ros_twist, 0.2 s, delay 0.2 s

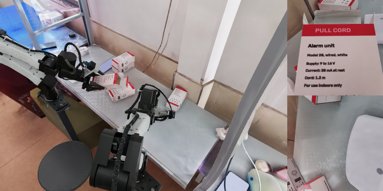R 254 -173 83, 65 37 -67, -58 -32 -75, 59. L 187 77 143, 63 -67 -40, -77 -61 -19, 65. Camera -179 -510 750, 51 45 -73, 66 -75 0

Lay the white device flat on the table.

right_twist: {linear: {x: 0.032, y: -0.010, z: 0.012}, angular: {x: -0.21, y: 0.73, z: 0.02}}
right_gripper: {position: 0.060}
left_twist: {linear: {x: 0.000, y: 0.000, z: 0.000}, angular: {x: 0.00, y: 0.00, z: 0.00}}
left_gripper: {position: 0.062}
